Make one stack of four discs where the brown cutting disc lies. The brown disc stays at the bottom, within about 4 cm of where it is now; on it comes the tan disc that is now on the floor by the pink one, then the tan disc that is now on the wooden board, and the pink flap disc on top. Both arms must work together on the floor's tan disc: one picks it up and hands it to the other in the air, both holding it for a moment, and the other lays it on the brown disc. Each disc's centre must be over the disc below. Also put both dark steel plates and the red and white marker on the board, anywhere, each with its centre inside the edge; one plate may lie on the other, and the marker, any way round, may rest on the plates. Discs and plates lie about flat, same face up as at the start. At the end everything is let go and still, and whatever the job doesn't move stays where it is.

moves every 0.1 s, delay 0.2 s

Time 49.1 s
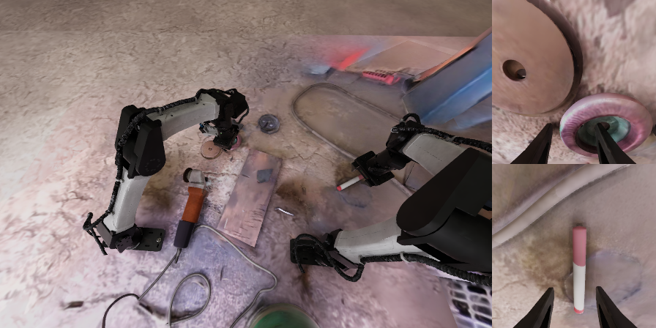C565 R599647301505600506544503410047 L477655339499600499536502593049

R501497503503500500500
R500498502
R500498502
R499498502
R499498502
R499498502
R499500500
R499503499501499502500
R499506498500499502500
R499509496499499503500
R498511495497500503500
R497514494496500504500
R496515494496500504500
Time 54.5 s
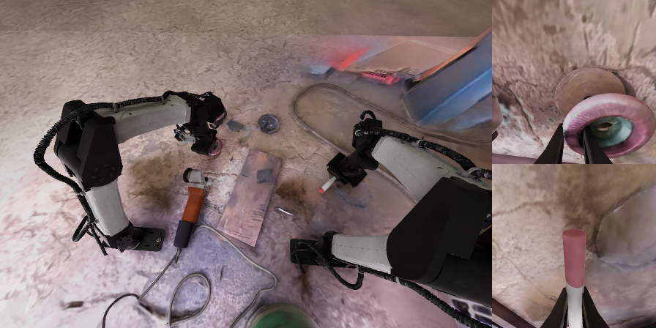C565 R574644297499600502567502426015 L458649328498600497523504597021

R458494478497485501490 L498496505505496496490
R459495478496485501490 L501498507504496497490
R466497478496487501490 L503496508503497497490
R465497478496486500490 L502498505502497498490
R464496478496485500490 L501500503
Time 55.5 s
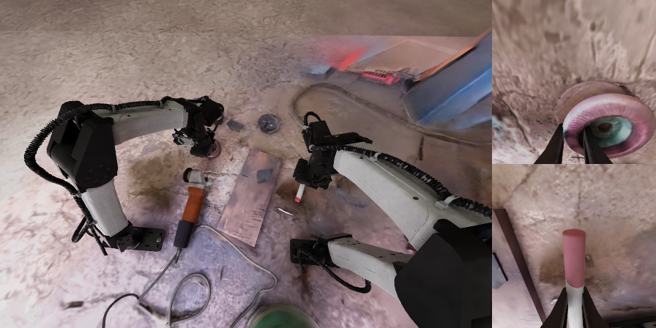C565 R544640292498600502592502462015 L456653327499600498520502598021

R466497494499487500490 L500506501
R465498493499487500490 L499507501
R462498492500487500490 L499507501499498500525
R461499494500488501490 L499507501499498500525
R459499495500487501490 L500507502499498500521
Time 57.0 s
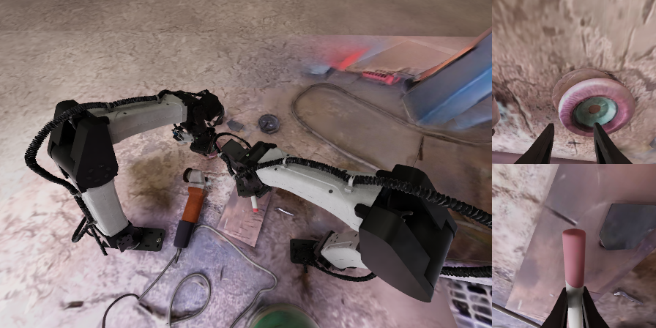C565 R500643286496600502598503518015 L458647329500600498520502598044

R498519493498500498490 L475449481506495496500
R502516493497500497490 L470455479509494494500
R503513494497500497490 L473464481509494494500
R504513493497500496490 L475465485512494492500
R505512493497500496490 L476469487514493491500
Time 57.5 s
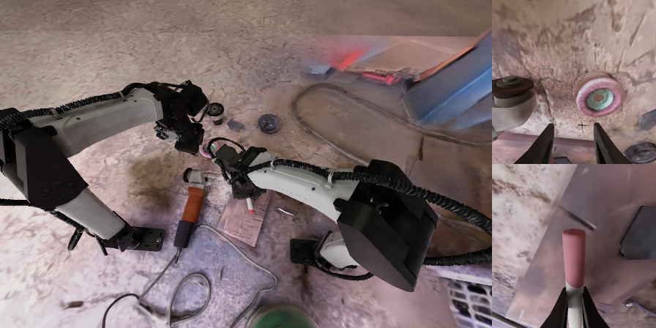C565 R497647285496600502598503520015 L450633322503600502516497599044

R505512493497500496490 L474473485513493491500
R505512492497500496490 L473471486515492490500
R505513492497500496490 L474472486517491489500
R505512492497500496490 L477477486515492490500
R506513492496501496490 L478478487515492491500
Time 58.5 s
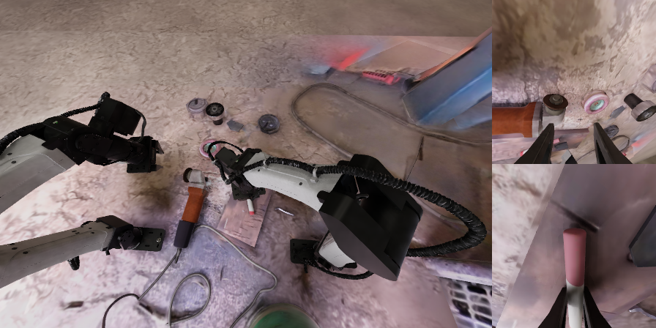C565 R497650284498600499598502520026 L426621307512595527497473596044

R512510493497501494500 L505491506505499495500
R512510493497501494500 L505492505505499496500
R510498495498501495500 L505492505505499496500
R507486497500501497500 L505492505505499496500
R507476497500501497500 L504492505505499496500
R506468498 L504492505505500496500
R504468500 L504492504504500496500
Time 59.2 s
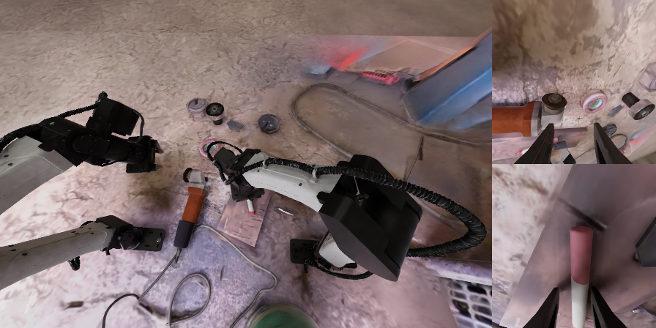C565 R497650284499600498598502520035 L426621307513595528496472596044

R505469499 L504492503504500496500
R506472498 L504493503504500496500
R506474498 L504493503504500496500
R505475499 L504493503504500496500
R505476498 L503492503504500496500
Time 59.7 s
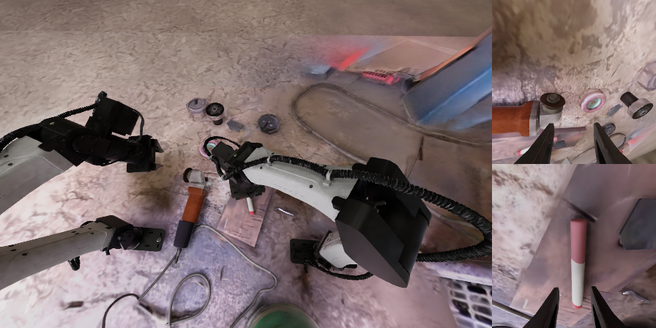C565 R497643284499600497598501520035 L427621307513595529496471596044

R505478498 L503492502503500496500
R505484501 L502494502503500498500
R506489503502501499500 L501495502502500500500
R506492505503501499500 L501496502502501501500
R505492504503500499500 L501496502
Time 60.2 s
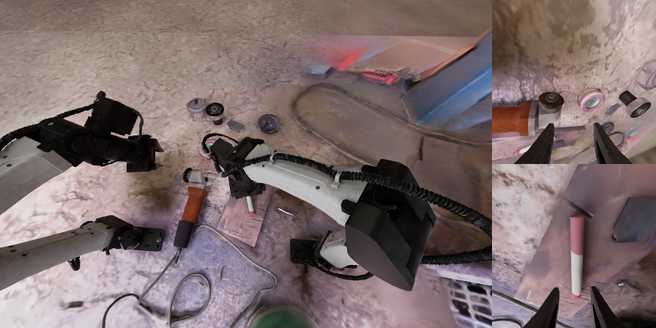C565 R497639284500600497598501520035 L427621308514594530496470595044

R504491503 L501496502
R504492502 L500496502
R503492502 L501496502
R503491502 L501496502
R503491502 L501496502
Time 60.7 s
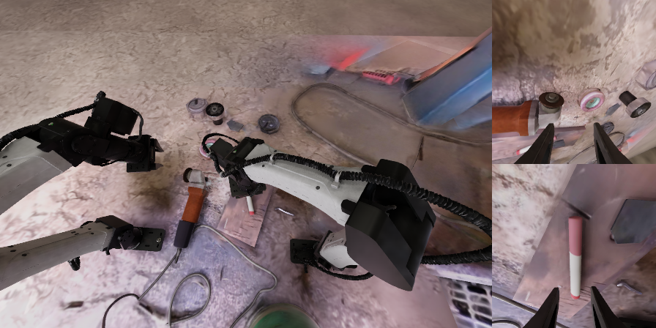C565 R498639284501600498598500520035 L427621308514594530496470595044

R503491502 L500496502
R503492502 L500496502
R503492502 L500496502
R503492501 L500496502
R503492501 L500496502
R502492501 L500496502
R502492501 L500496502
R502492501 L500496502
R502492501 L500496502
R502492501 L501496502
R502492501 L501496502
R502493501 L501497502
R501496501 L501497501
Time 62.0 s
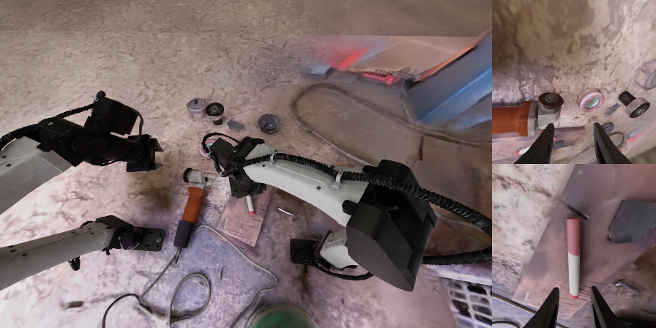C565 R498639284501600499598499520035 L426620308513594530496470595044

L501498501
L501498501
L501498501
L501498501
L501498501
L501498501
R496501515500498503500 L501498501
R492501529500496507500 L501498501
R489503535500495509500
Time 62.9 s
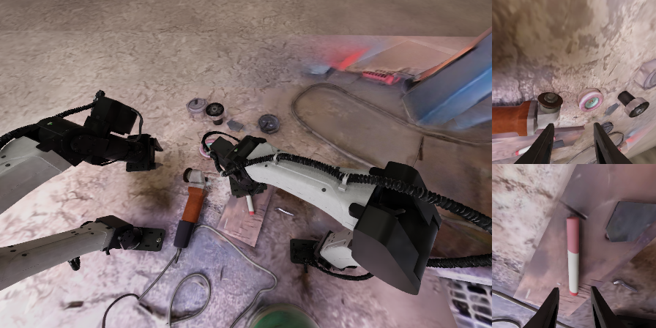C565 R498637285501600500598499520035 L426620308513594531496470595044

R486508537499491510510
R482513537499488510510
R478512541501486512505
R480510531501488511500
R479510532503486511509
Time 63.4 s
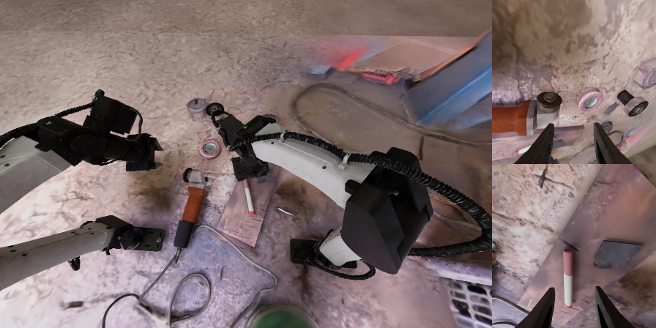C565 R498635299494600502597506524045 L427620308513594531496469595044

R478510535503485512509
R478511541504484512506
R478512546506483513509
R477512546507481513509
R477511542507482512505
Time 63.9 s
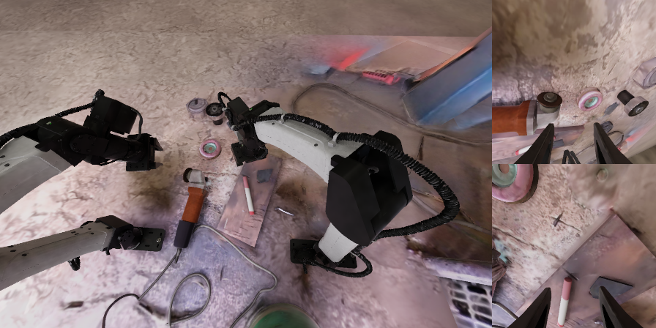C565 R496635313484598506592513537055 L427620308514594531496469595044

R476511543509481512508
R476512544510480512508
R477512539509481512500
R477513542510481511500
R477513543511480511500
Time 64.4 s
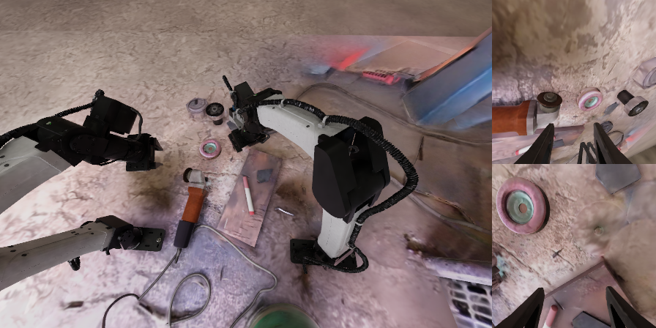C565 R492636330473596511582517555069 L427620308514594531496469595044

R477513538510482511500
R478514540511481511500
R477515542512480510500
R478514536511483510500
R478516538513482509500
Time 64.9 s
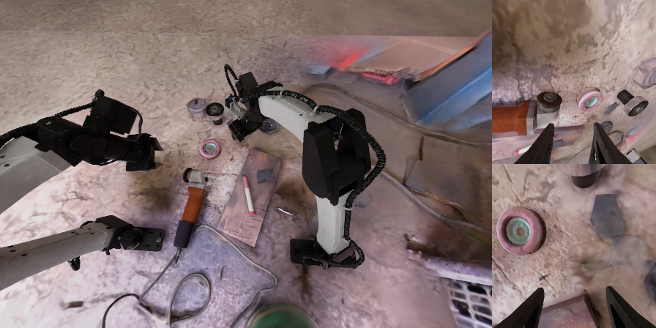C565 R490637344464592516569515571069 L427620308514594531496469595044

R479518538513481509500
R478516536512483509500
R480519534512484509500
R482520528511484508500
R480519528511485508500
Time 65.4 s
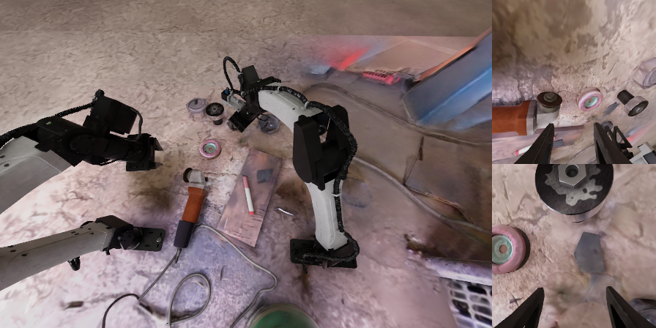C565 R487640358456587522556507583069 L427620308514594531496469595044

R482517521508488507500
R483519517506490507500
R485520514505491507500
R485521513505492507500
R486522512504493506500
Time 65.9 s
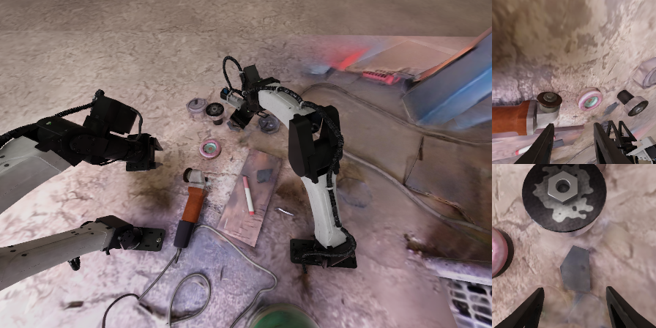C565 R485642365452584524546500589069 L427620308514594531496469595044

R486521512504494506500
R486518510503494506500
R487516508503495506500
R486511503502496506500
R485509500501497505500
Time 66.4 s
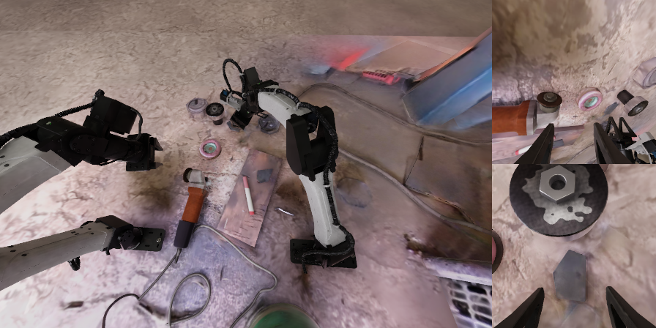C565 R484645367451583525542497591069 L427620308514594531496469595044

R486509499500497505500
R486510499500497505500
R488510500500497505500
R488510500500497505500
R488510500500497505500
R487510499500497505500
R487510499500497505500
R489510500500498504500
R490510500500498504500
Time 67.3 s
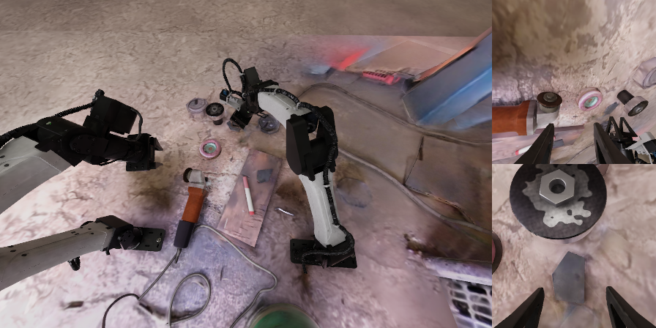C565 R484645368450583526542497591069 L427620308514594531496469595044

R490511500500498504500
R488509498500494504500
R486508496500491504500
R485507494499489505500
R486511494498490504500
R489518493496492503500
R492524492495495502500
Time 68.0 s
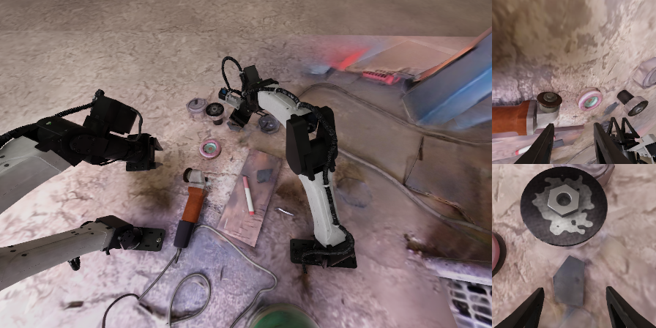C565 R482643368447581525537495593069 L427620308514594531496469595044

R493526492495496501500
R493526492495496501500
R493526493495496501500
R493528492494497501500
R493527492494497501500
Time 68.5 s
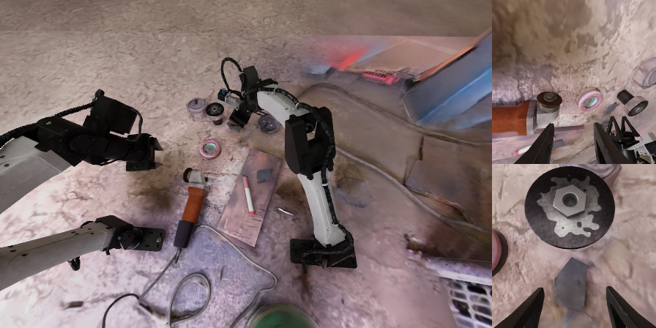C565 R482644368447581523535496594069 L427620308514594531496469595044

R493523493495497502500
R493522493495497502500
R493523493495497502500
R493525493495497502500
R493526493495497501500
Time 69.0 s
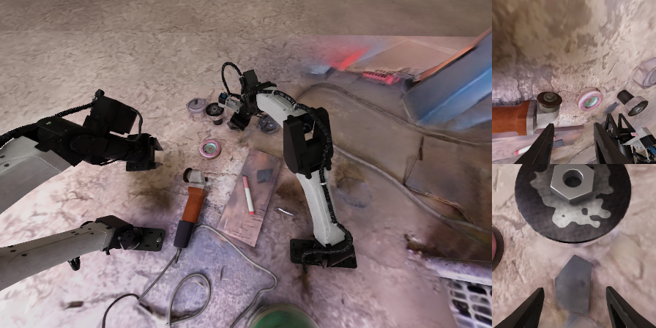C565 R482648367448583521534498594069 L427620308514594531496469595044

R493525493495497501500
R493524493495497502500
R493523493495497502500
R493523493495497502500
R494523493495497502500
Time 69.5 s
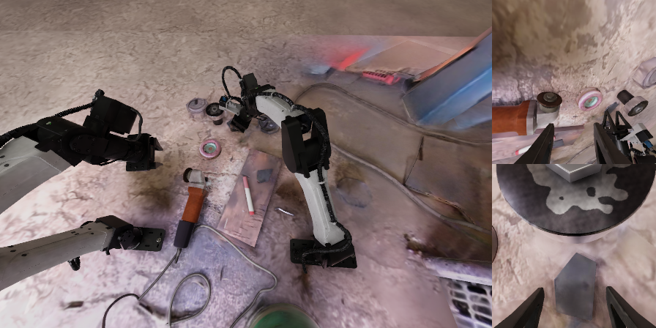C565 R482652366448584519534500594069 L427620308514594531496469595044

R495524492495498501500
R495524491495498501500
R496524490495498500500
R497527489494498500500
R498529488493498499500
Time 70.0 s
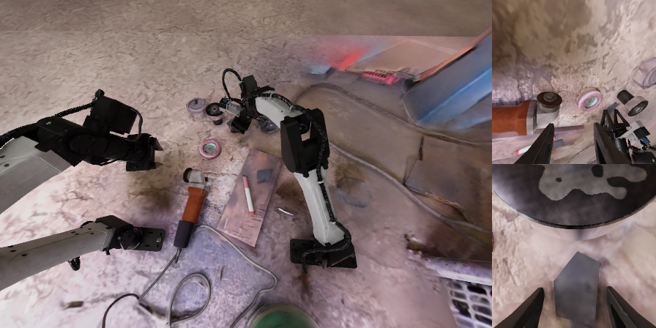C565 R482654366449584517534501594069 L427620308514594531496469595044

R499532487493498499500
R499531487493498499500
R500500500500500500500
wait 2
R498501498
R502515492496500497500
R508528487493500494500
R513541482490500492500
R512540483491500492500
R511539483491500493460
R510539482490500493460
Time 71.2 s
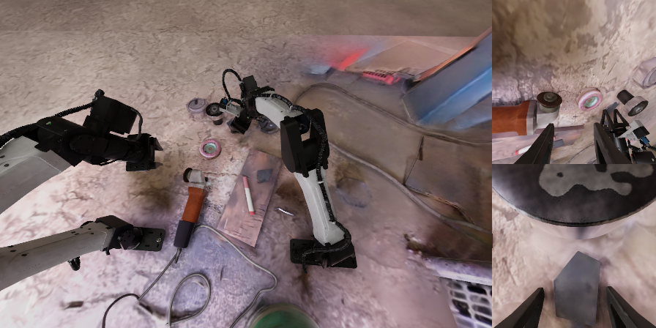C565 R482654366449584517534501594069 L427620308514594531496469595044

R510539481490501493460
R509539482490501494460
R509539482490501494460
R510539482490501494460
R509539482490501494490
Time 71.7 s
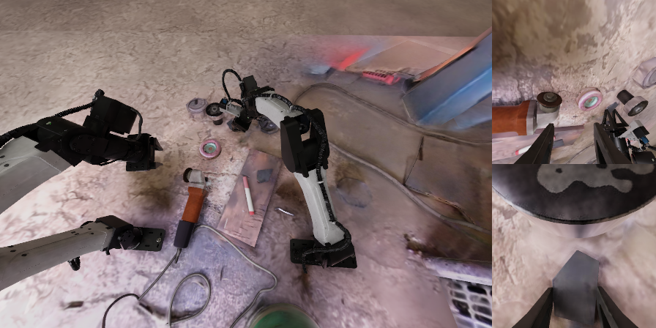C565 R483654366450585518533500594048 L427620308514594531496469595044

R509539482490501494490
R506516485493502496490
R504494488496503498490
R508479477498510499490
R513464467501518499490
R516462461502522499490
R509462470507523502490
R500469488510519504490
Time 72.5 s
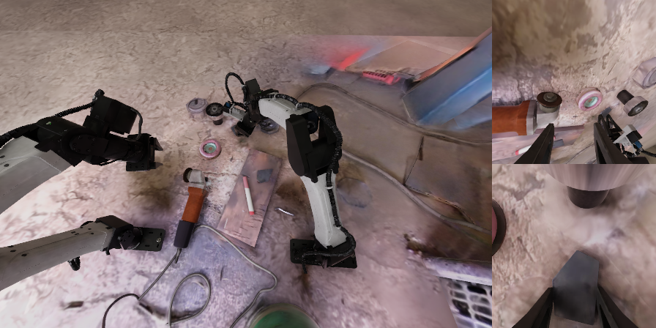C565 R489652356456589516543505590048 L427620308514594531496469595044

R504477488509520505490
R507482485509521505490
R507484486508518504490
R505479485509518505490
R505477486511520507490
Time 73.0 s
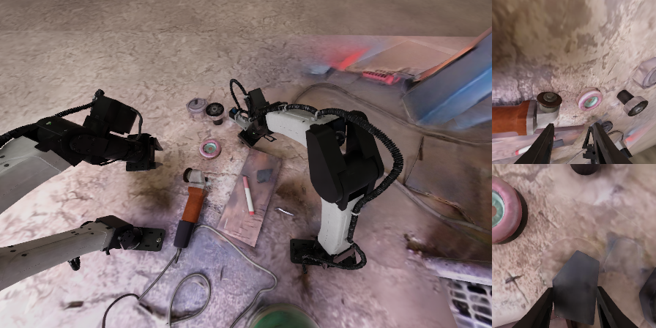C565 R496647341465590527563502578048 L427620308514594531496469595044

R505481486510517507490
R507483484510518507490
R507484484512520508490
R507486486511517507490
R506486486511517508490
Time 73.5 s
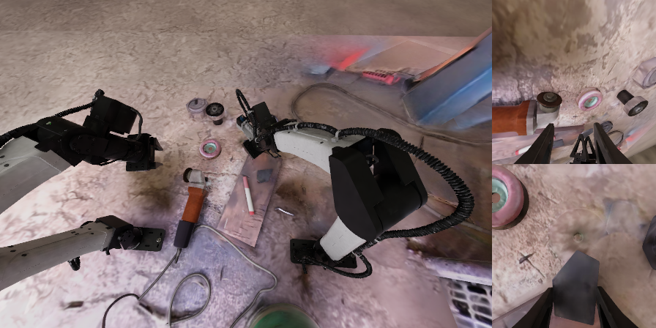C565 R501645330470588536577500564048 L427620308514594531496469595044

R506487489512518509490
R506494488511517509490
R504498490510514509490
R500504500508510506490
R498509505505507504490
